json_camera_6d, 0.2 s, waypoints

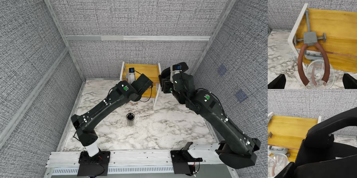R 192 -49 629, -10 -47 88, 99 -6 8, 59. L -17 -25 685, -13 -30 95, 99 -9 11, 91. Camera 882, 1 -65 -76
{"right": {"position": [0.192, -0.049, 0.629], "rotation": [-0.020, -0.880, -0.474, 0.995, -0.064, 0.079], "gripper": 0.059}, "left": {"position": [-0.017, -0.025, 0.685], "rotation": [-0.053, -0.951, -0.305, 0.990, -0.090, 0.109], "gripper": 0.091}}

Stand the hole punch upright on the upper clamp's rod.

{"right": {"position": [0.192, -0.049, 0.629], "rotation": [-0.021, -0.881, -0.472, 0.995, -0.065, 0.078], "gripper": 0.019}, "left": {"position": [-0.018, -0.031, 0.704], "rotation": [-0.061, -0.950, -0.306, 0.991, -0.095, 0.096], "gripper": 0.092}}
